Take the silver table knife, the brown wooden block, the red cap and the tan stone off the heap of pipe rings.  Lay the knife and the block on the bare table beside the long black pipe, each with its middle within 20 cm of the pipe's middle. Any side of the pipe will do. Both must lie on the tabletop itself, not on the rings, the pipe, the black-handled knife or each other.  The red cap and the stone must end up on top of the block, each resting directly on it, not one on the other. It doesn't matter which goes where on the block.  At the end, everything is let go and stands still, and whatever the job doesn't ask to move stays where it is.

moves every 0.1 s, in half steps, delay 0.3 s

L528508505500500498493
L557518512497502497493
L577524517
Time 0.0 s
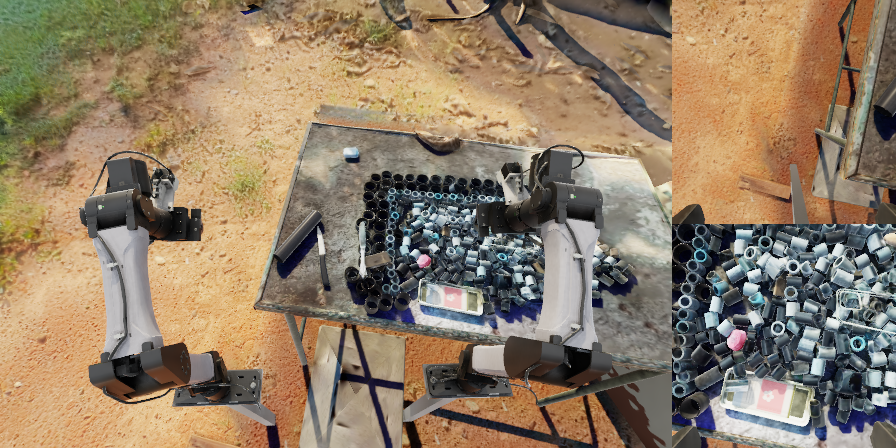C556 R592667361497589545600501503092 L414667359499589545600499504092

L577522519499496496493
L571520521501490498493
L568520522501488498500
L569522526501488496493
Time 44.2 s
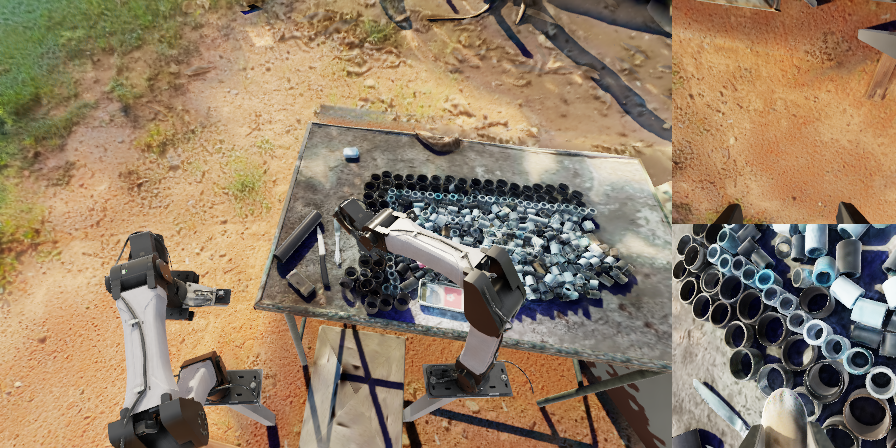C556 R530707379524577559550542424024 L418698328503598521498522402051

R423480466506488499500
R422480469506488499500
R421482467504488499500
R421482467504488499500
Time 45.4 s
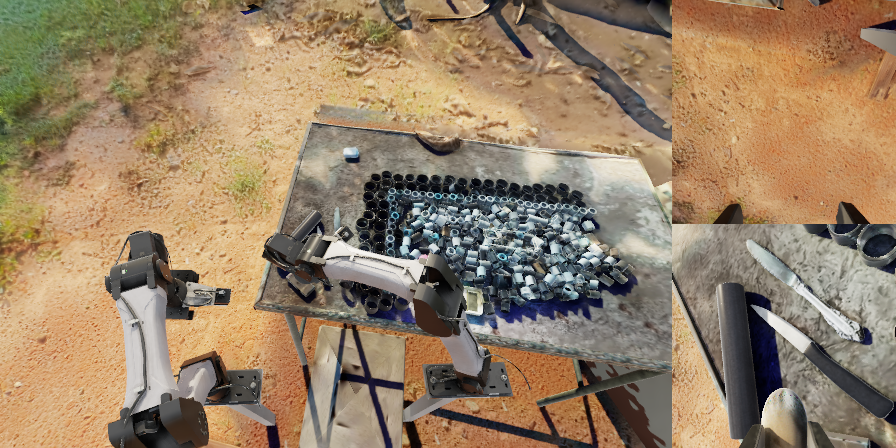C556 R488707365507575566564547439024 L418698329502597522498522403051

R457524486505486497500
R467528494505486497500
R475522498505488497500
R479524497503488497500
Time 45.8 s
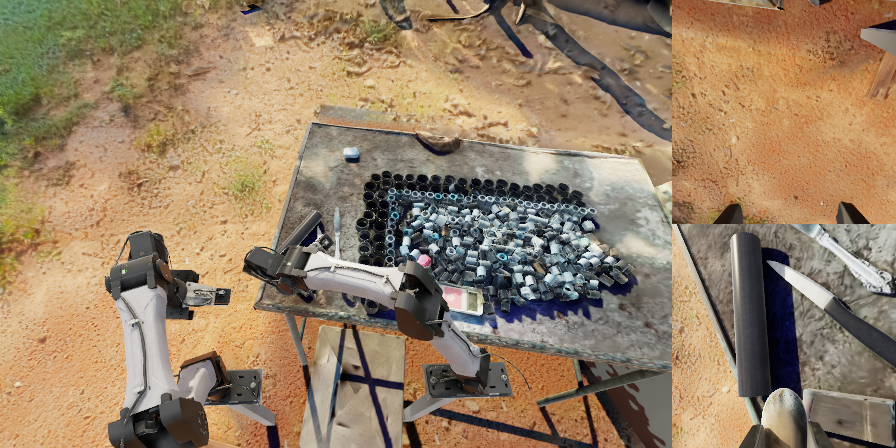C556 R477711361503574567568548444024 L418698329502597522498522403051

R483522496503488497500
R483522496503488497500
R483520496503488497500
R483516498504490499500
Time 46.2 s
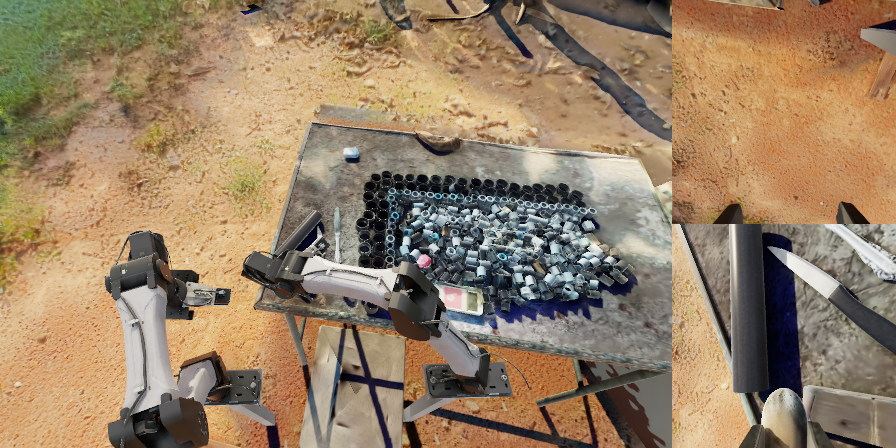C556 R475715361501574567569548446024 L418698329502597522498522403051

R483518498503490497500
R485518498503490497500
R485518498503490497500
R489514497501490498500
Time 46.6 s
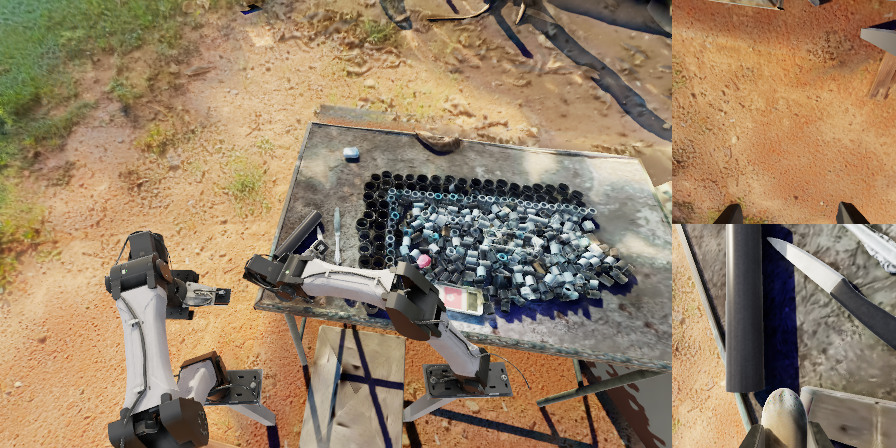C556 R474718361500573568570549448024 L418698329502597522498522403051

R489506497501492498500
R489502497501492498500
R489500497501492498500
R491500496501492498500
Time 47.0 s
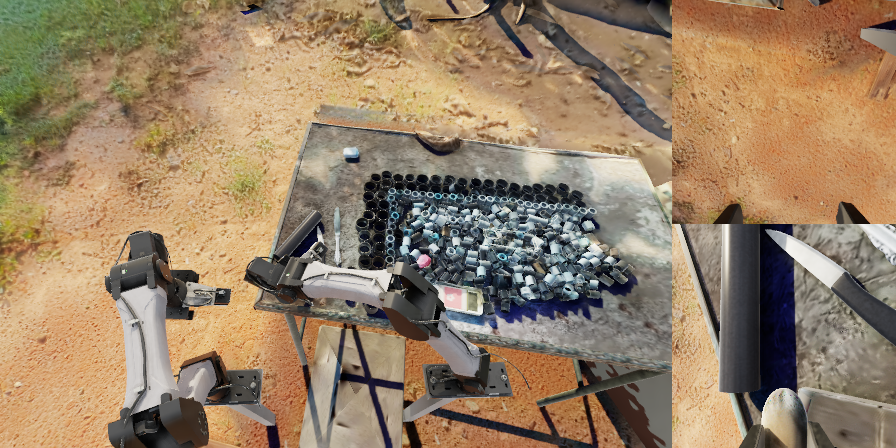C556 R474721362499573568571549449024 L418698329502597522498522403051

R493500496501494496500
R492500494501494496500
R495500495
R495498495
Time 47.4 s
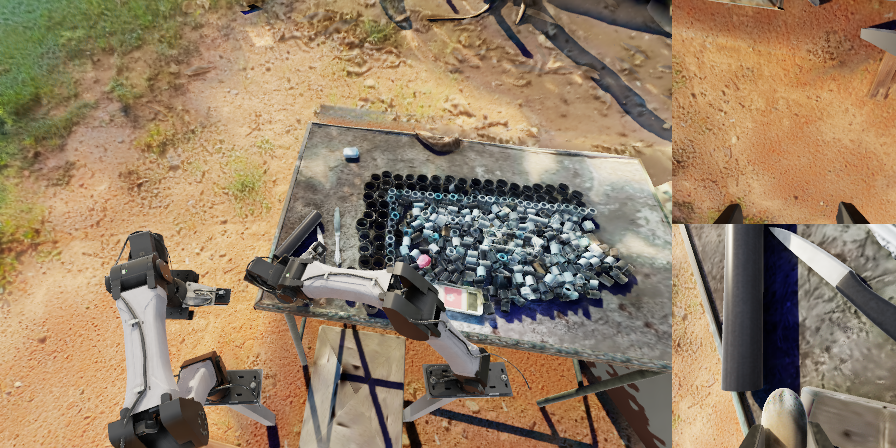C556 R473721362498573569572549450024 L418698329502597522498522403051

R495494497
R496494499
R498494500
R499496502
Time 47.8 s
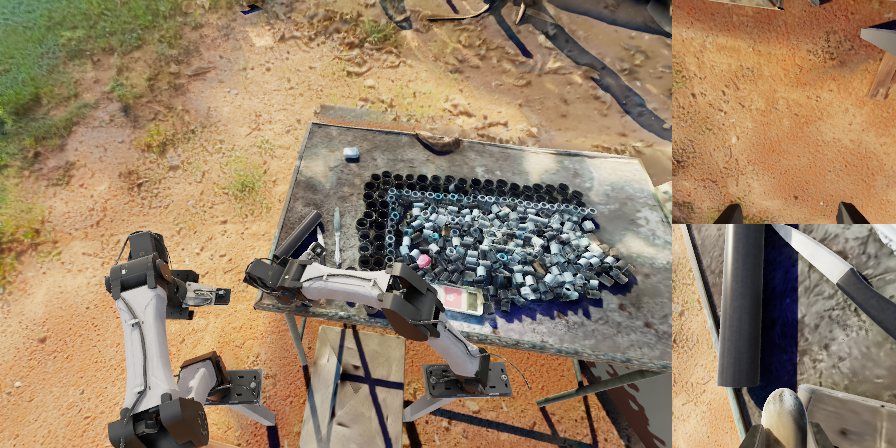C556 R473721361498573568574548452024 L418698329502597522498522403051

R499494502
R499494502
R499496502
hold
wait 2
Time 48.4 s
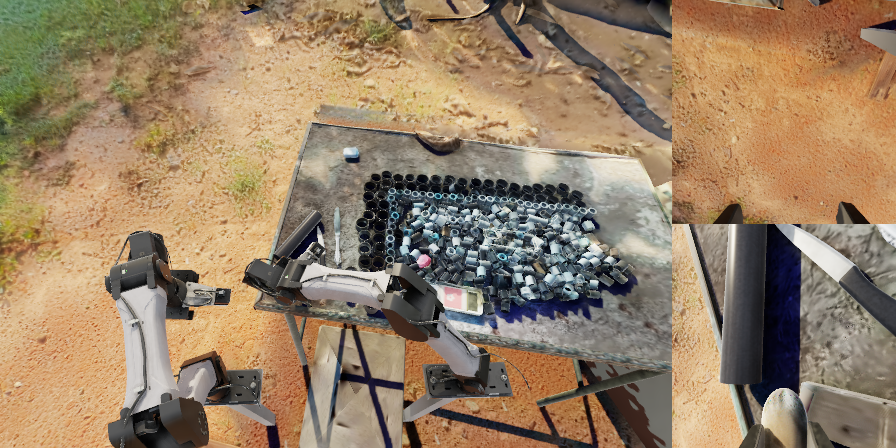C556 R472721361497573569574548452024 L418698329502597522498522403051

R500518502
R500532502
R500542502500502498500
R502546501
R507544502
R506536500
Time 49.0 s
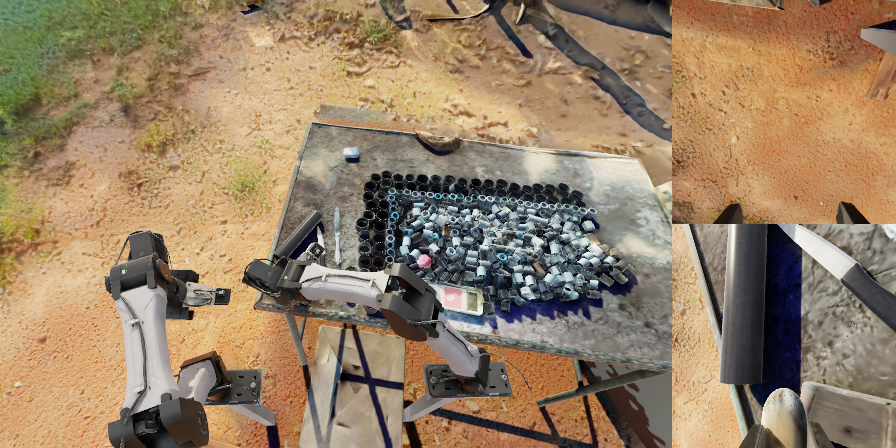C556 R472722361497573569574548452024 L418698329502597522498522403051

R506530500
R507530502500502498500
R509532502
R509536502
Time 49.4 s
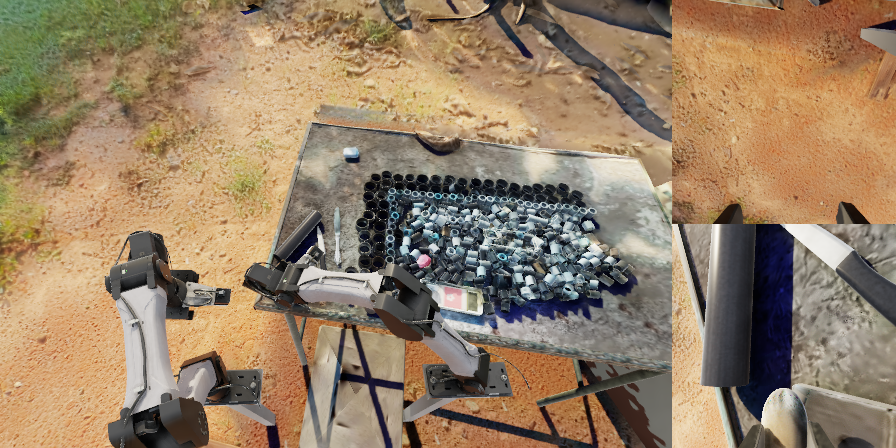C556 R471727361498573568574547452024 L418698329502597522498522403051

R509530502
R510524499
R510518499
R510516499
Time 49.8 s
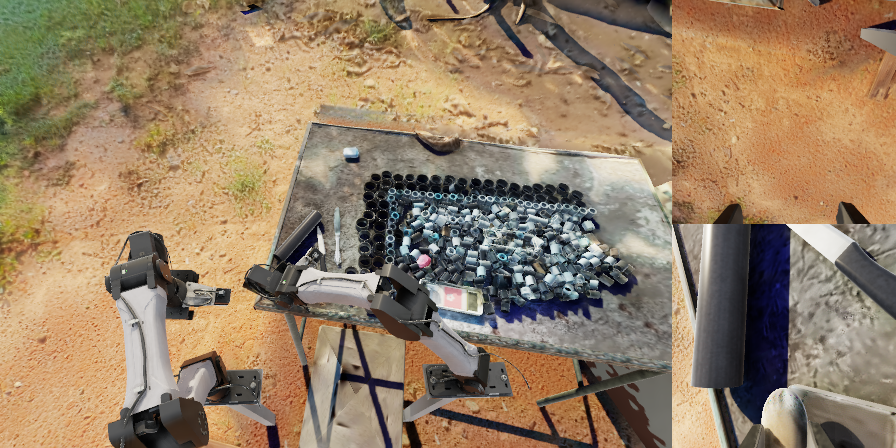C556 R471729361498573568574547452024 L418698329502597522498522403051

R510516499
R511516501
R509512502
R505506503
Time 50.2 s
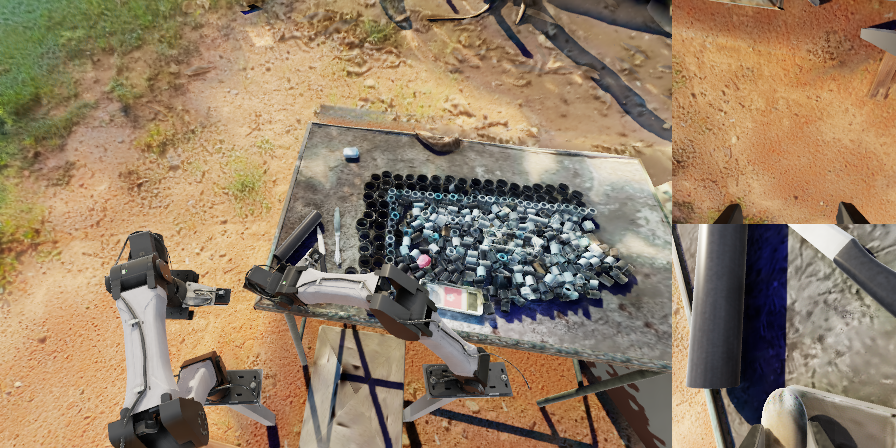C556 R471730361498573568574547452024 L418698329502597522498522403051

hold
hold
hold
hold
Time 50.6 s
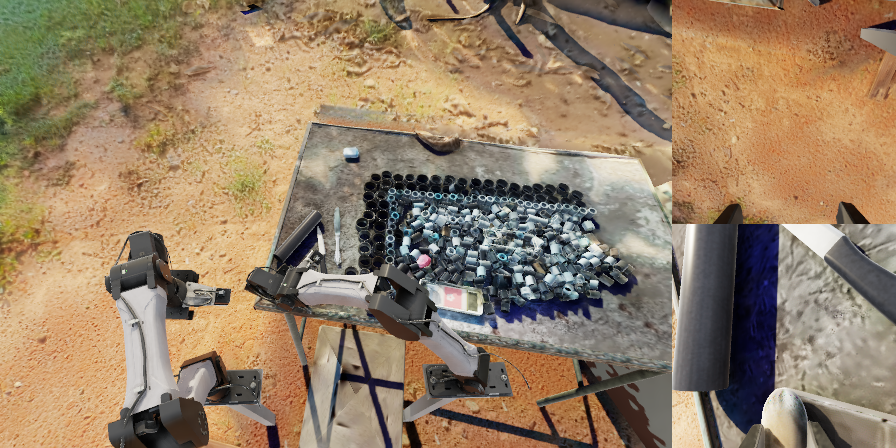C556 R472732361499573568575546452024 L418698329502597522498522403051

R500498500502500500516
R500498500502500500516
R500500500500500500511
hold
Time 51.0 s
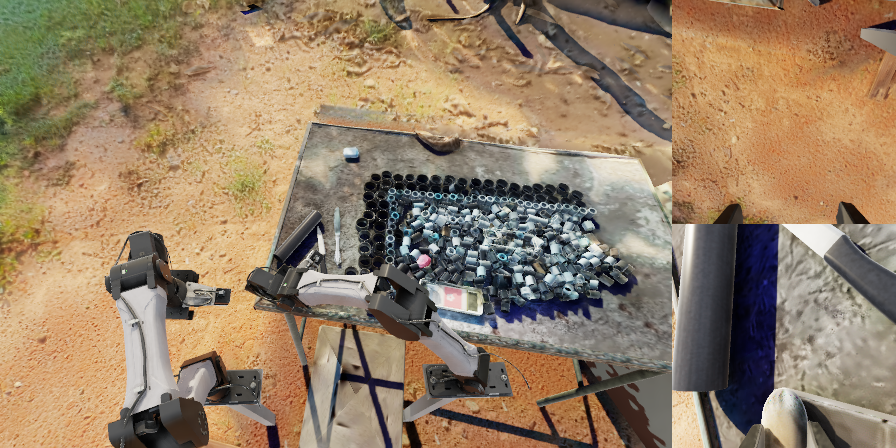C556 R472732361499573568575546452026 L418698329502597522498522403051

R503502497
R503502495
R503502495
R501502496
hold
hold
R501502498
hold
R501502498
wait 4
R501502498
hold
R503460495498494500500
R504418493496486501500
R515398488492474492500
R520380491491464488500
R537386499490458486500
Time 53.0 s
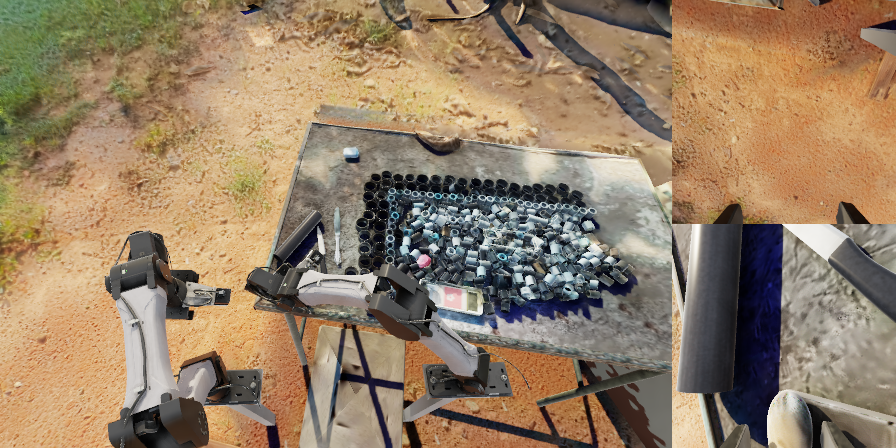C556 R472731361498573568575546452039 L418698329502597522498522403052

R551404505489454482500
R570430509489452480500
R575444512489450482500
R576454514493452487509
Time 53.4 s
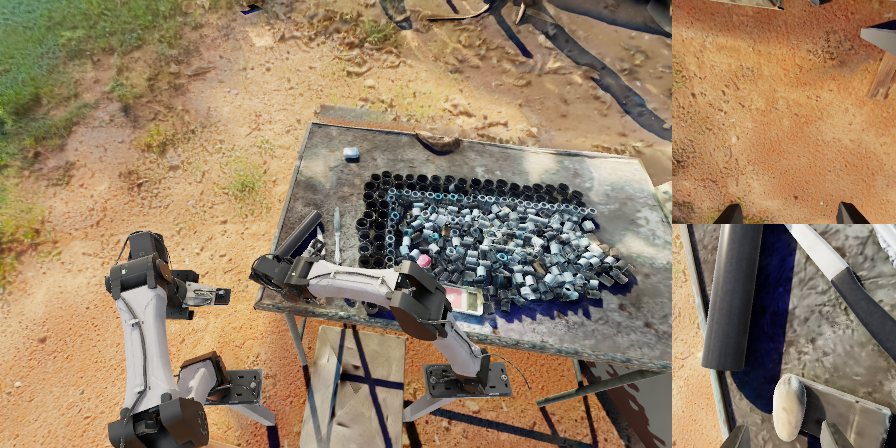C556 R476720359494579561584537461040 L418698329502597522498522403052

R570454515494452491509
R565454518495452495505
R559454522495450497500
R557456522495448497500
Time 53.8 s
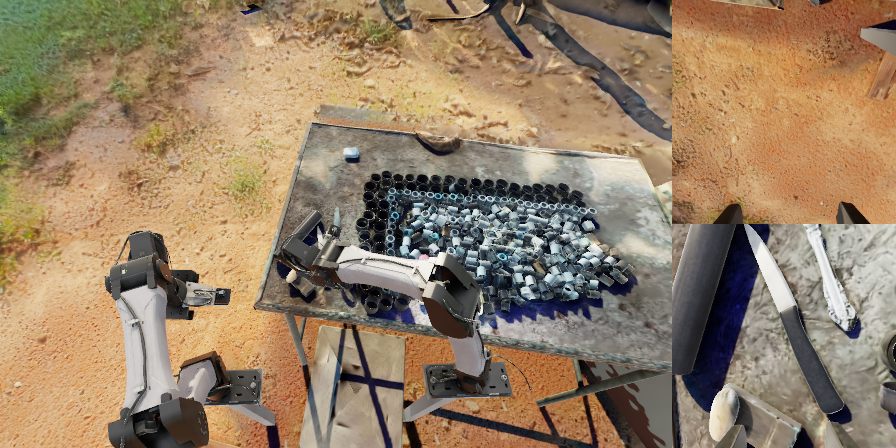C556 R492717360494586551594522474046 L418698329502597522498522403052

R559458522497446497500
R561460519497444495500
R565462518494444493500
R567462518494444493500
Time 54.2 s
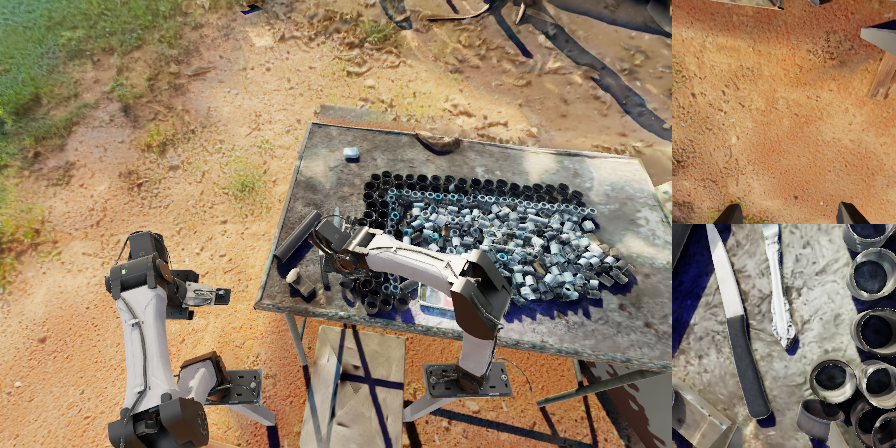C556 R507716362491591540599514491048 L418698329502597522498522403052

R570466515494444493500
R573468512494444491500
R573468510494442491500
R573468512496442491500
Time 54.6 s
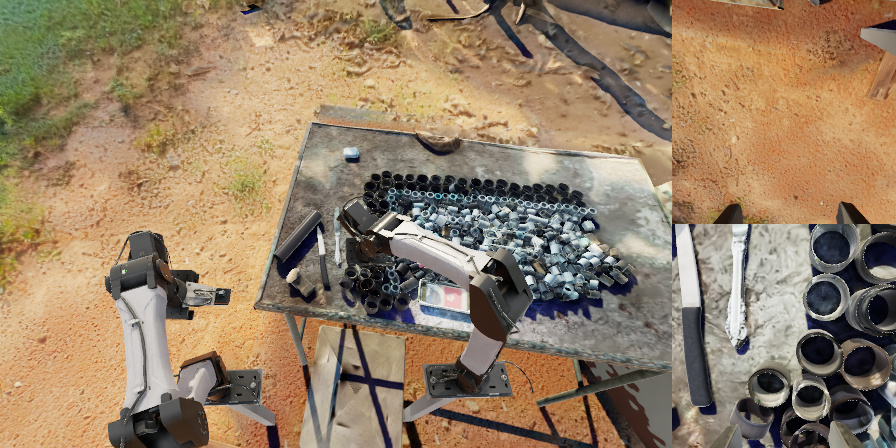C556 R520714366489595530599508511048 L418698329502597522498522403052

R572466515496442493500
R570460517496442493500
R570456521499442494500
R569456526499442494500
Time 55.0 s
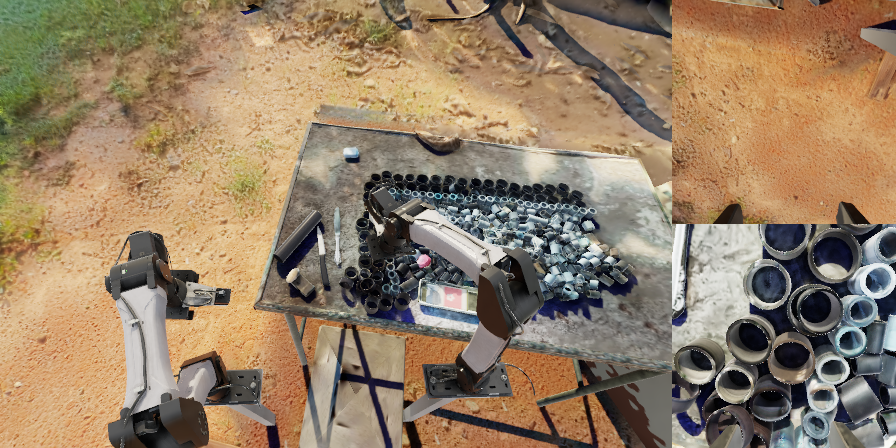C556 R535715367491598518595503531048 L418698329502597522498522403052

R572464525496442493500
R574474524495444489500
R574484522493446487500
R548490517496456491500
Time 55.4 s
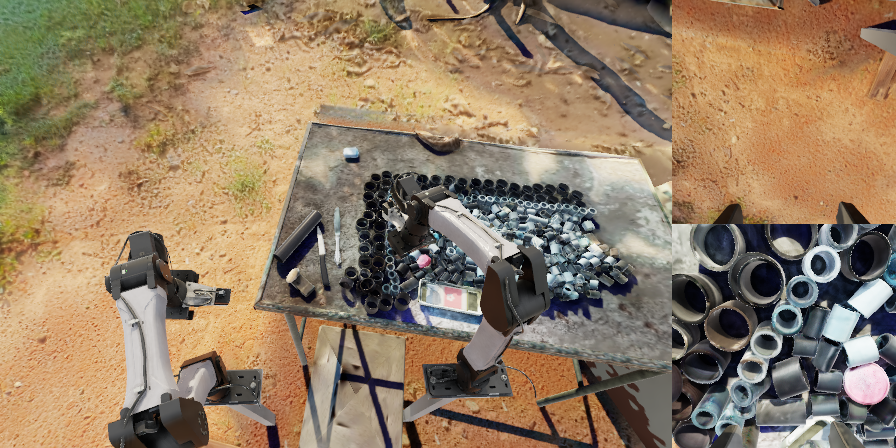C556 R549712369493599509586501551048 L418698329502597522498522403052

R544500518496456491500
R540506521498458490500
R541508522497460488500
R531512523499466490500
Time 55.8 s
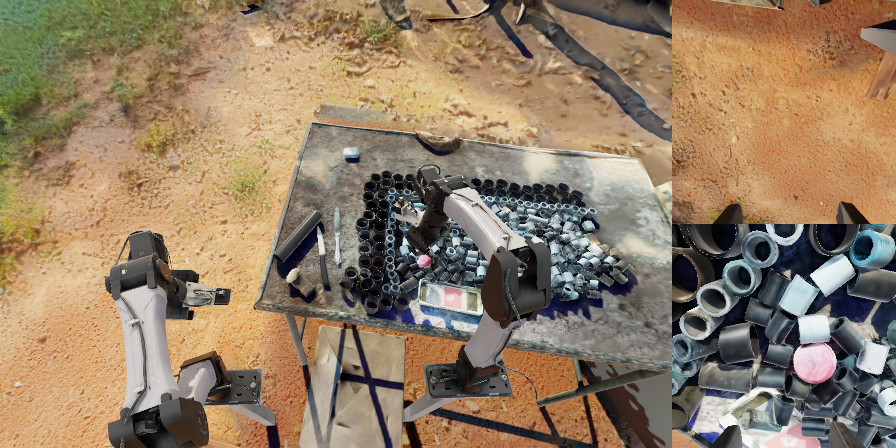C556 R560712371497600501575502566048 L418698329502597522498522403052

R520512522502472491500
R509512520504478493500
R507512521504482493500
R505516519505484495500
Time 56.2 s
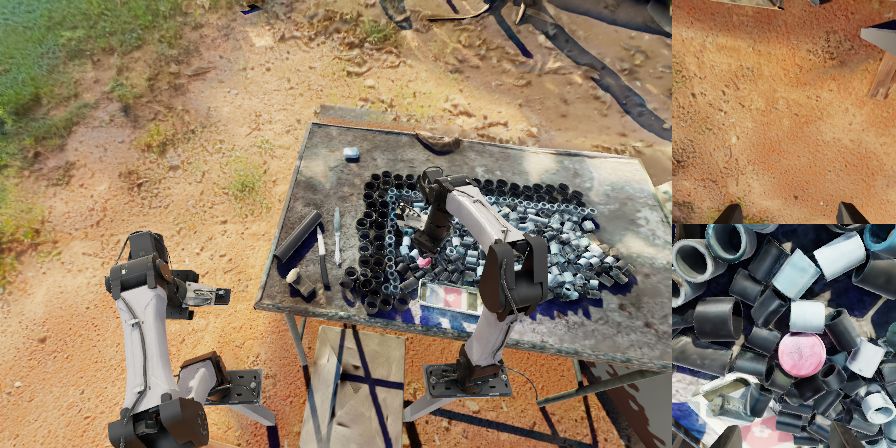C556 R565715371500600495563504577048 L418698329502597522498522403052

R507518519505486495500
R505520519507486494500
R504520524507488494500
R502516524507490496500
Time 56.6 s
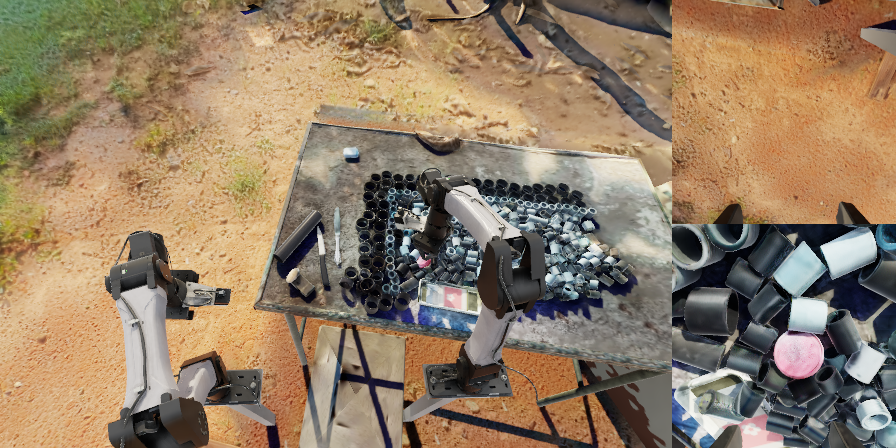C556 R566717370502600493558504581048 L418698329502597522498522403052

R502510524509492496500
R502506522510492498500
R502502522510494498500
R500500523510494498500
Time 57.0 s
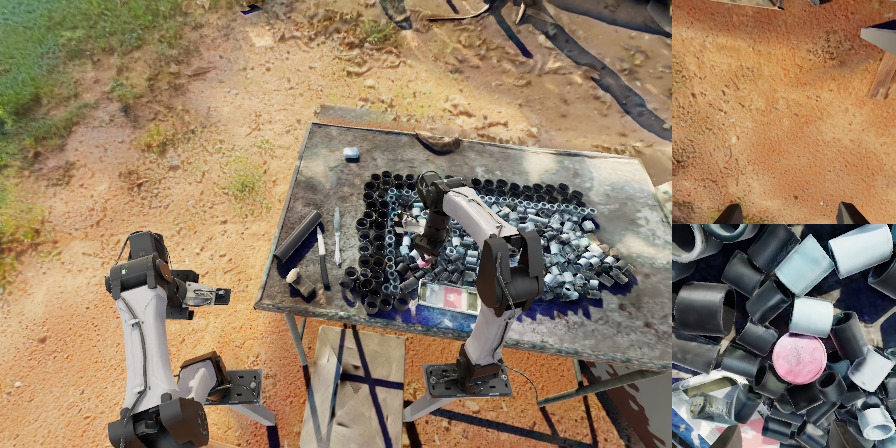C556 R567720370504600492556505583048 L418698329502597522498522403052

R500500523510494498500
R499500519508496498500
R498500515506496499500
R498500509
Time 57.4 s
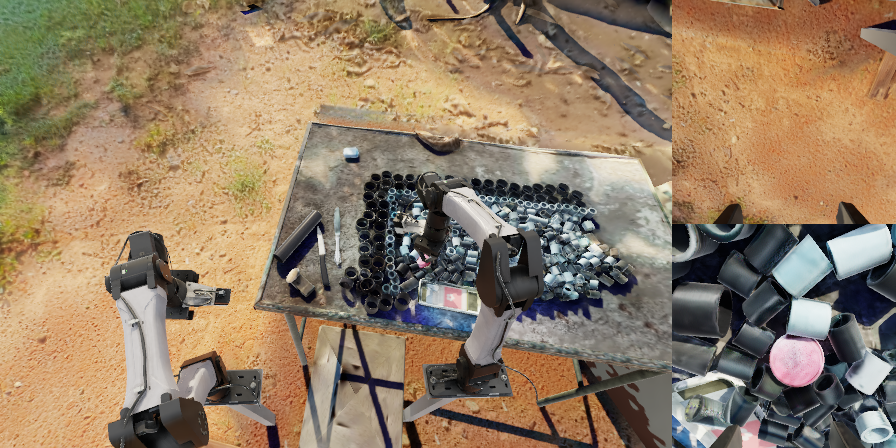C556 R567720371505600493555503584048 L418698329502597522498522403052

R497500505
R497498503
hold
hold
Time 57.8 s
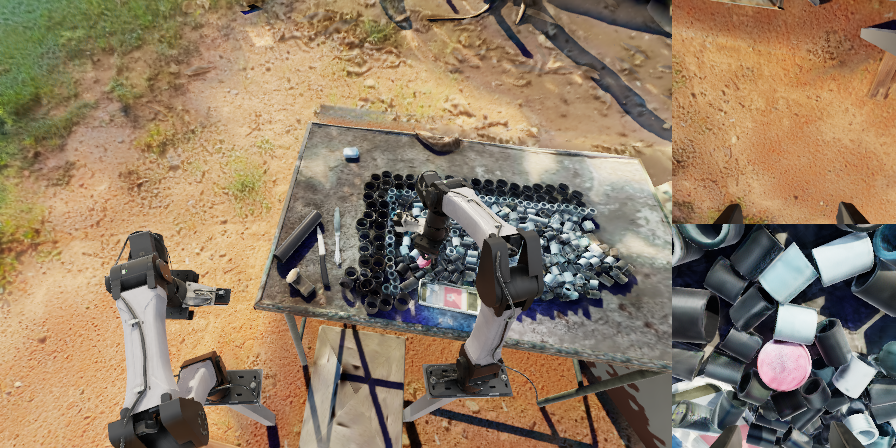C556 R567720373506600496553501585048 L418698329502597522498522403052

hold
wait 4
R498518499497500497500
R497534497494500493500
R497546497494502491500
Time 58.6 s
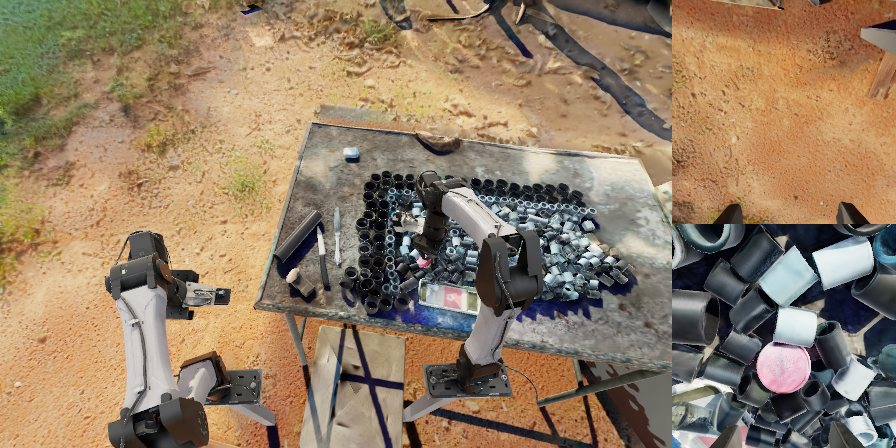C556 R567721373506600496553500585048 L418698329502597522498522403052

R499544496496502491500
R502540493497504495500
R506536492499506496500
R506536490497506497500
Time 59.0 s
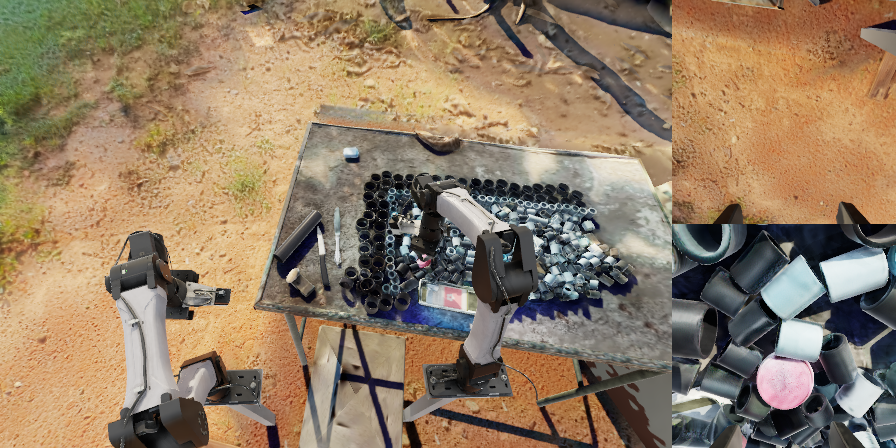C556 R566724373508599494551501586048 L418698329502597522498522403052

R506528490497506497500
R506522492497506497500
R506518490498506499500
R505516488498506499500
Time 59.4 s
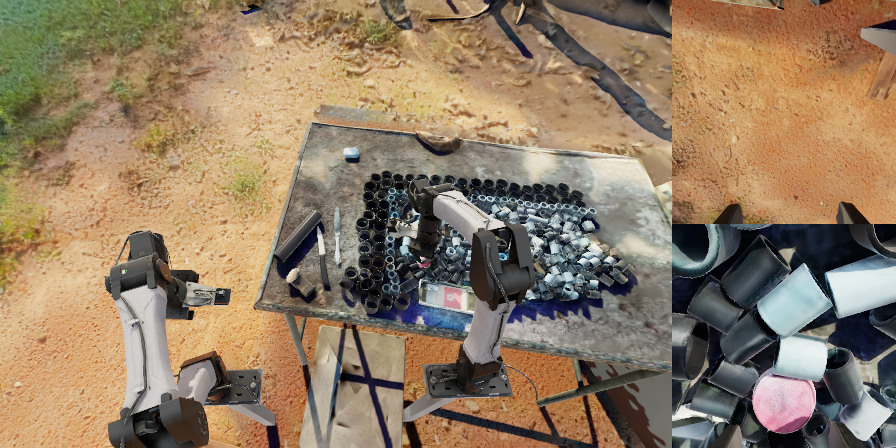C556 R566728374509599494550500586048 L418698329502597522498522403052

R507516486497506497500
R507518486497506497500
R505516488498506499500
R503512495
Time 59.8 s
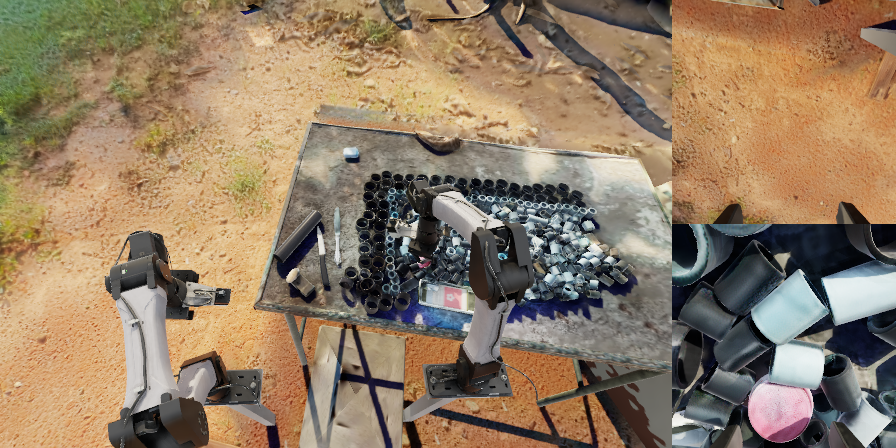C556 R566729374510599494551500586048 L418698329502597522498522403052

R502512500
R501512498
R501512498
R501512498
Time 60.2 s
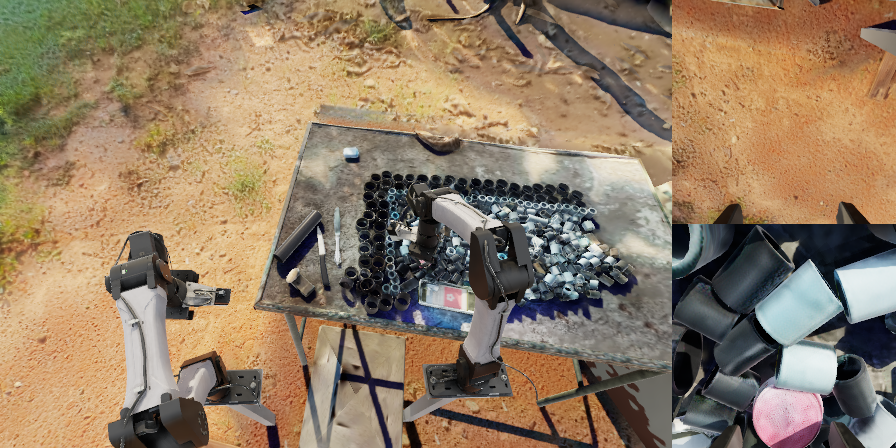C556 R566731373510599493552500586048 L418698329502597522498522403052

R501512498
R503510495
R503508495
R503506495
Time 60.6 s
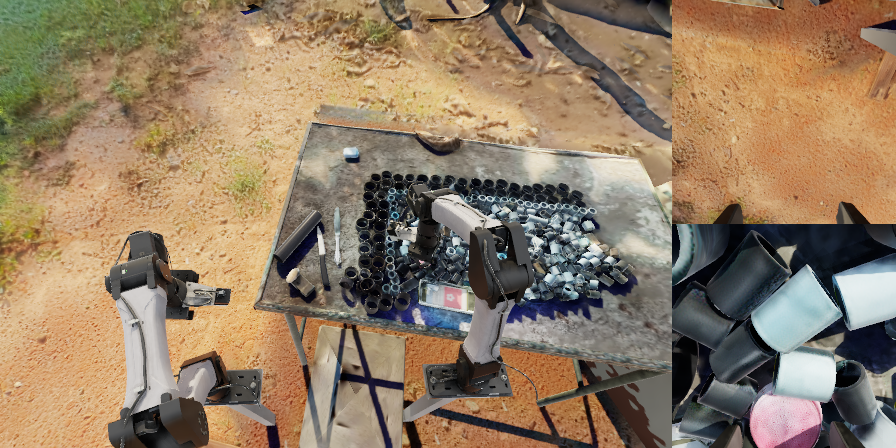C556 R566732373510599494552500585048 L418698329502597522498522403052

R503506495
R503506495
R503504495
hold
hold
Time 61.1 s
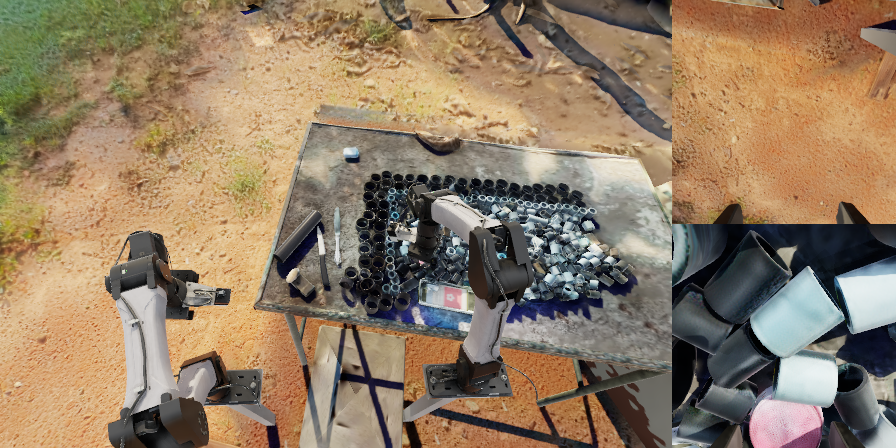C556 R566732373510599494552500585048 L418698329502597522498522403052

hold
R500500500500500500495
R500500500500500500495
R500500500500500500494
R500500500500500500494
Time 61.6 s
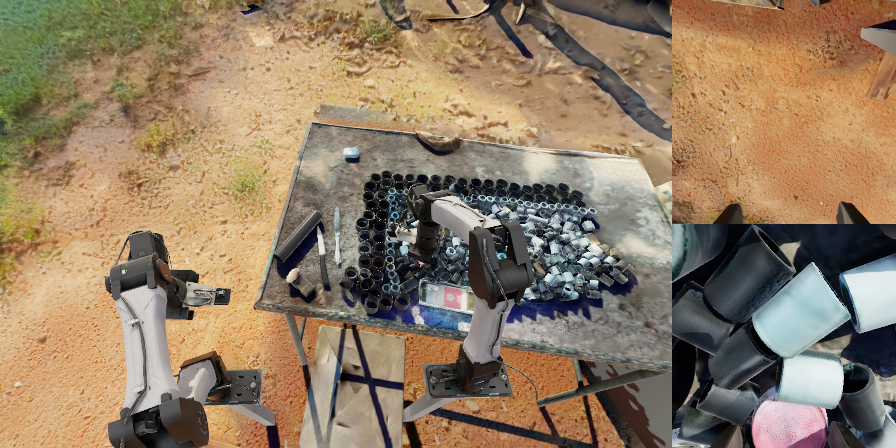C556 R566733372510599493553500585047 L418698329502597522498522403052

R500500500500500500494
R500500500500500500494
R500500500500500500494
R500500500500500500495
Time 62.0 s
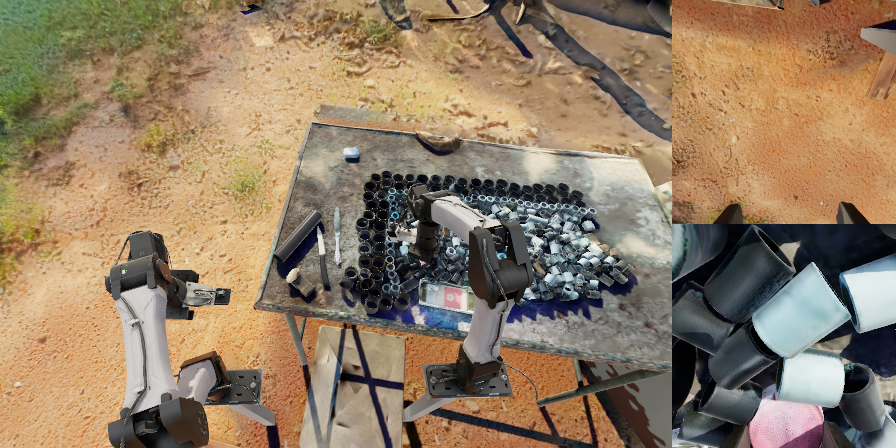C556 R566733372510599493553500585039 L418698329502597522498522403052

R500500500500500500495
R500500500500500500507
hold
hold
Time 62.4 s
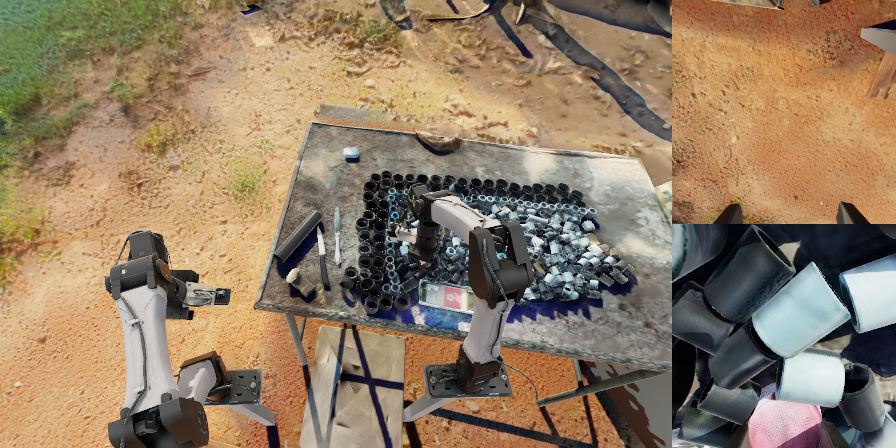C556 R566733372510599493553500585037 L418698329502597522498522403052

hold
R500482502506500500500
R499464502511500503500
R497428505514500505500
R495390505516500504500
R495368505516500504500
R495360503511500503500
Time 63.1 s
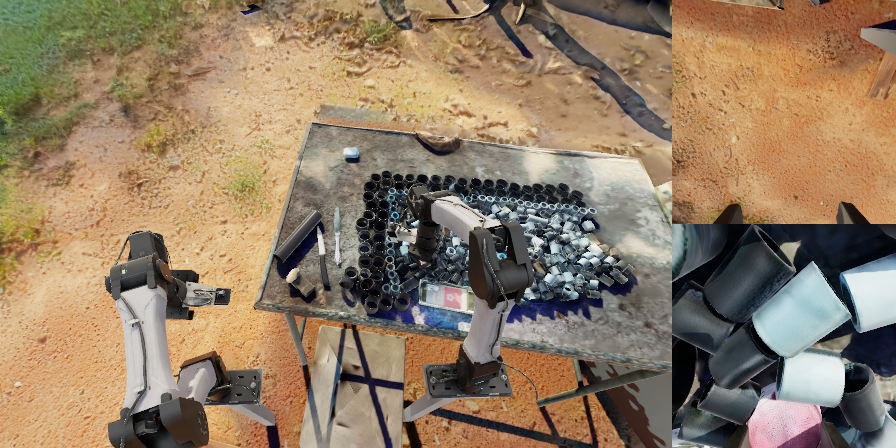C556 R566733372510599494553500585037 L418698329502597522498522403052

R498396492
R499434482
R502462475
R499466482
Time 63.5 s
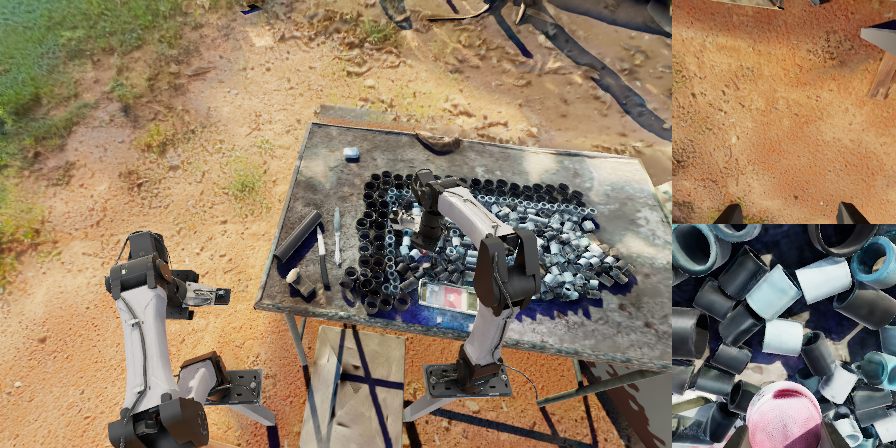C556 R566718376508600501553495584037 L418698329502597522498522403052

R499466488
R498466492
R497468495506498500500
R496474499506498500500
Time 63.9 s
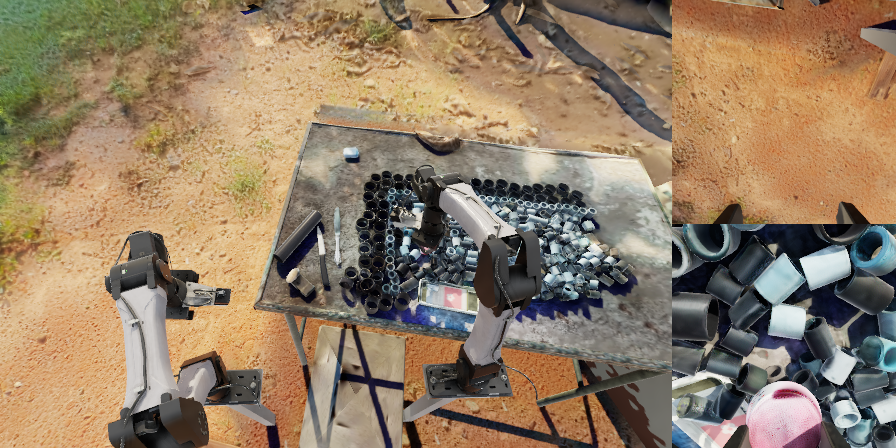C556 R566716374509600498553497585037 L418698329502597522498522403052

R496486501
R499496502
hold
R500504502
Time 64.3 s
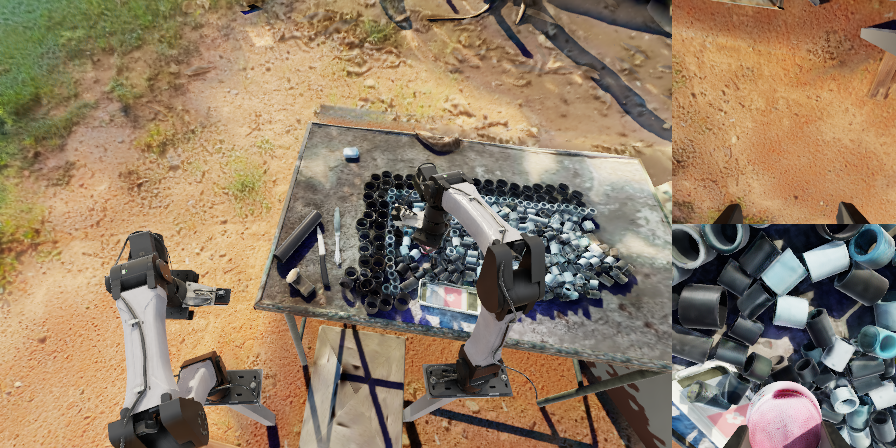C556 R566712373509600500553495585037 L418698329502597522498522403052

R500504502
R500504502
R500504502
R500504502
R500504502
R500504502
R500504502
R487496499505500513500
R474488496509500527500
R445488487511500528500
R421488481511500528500
R408492478509500527500
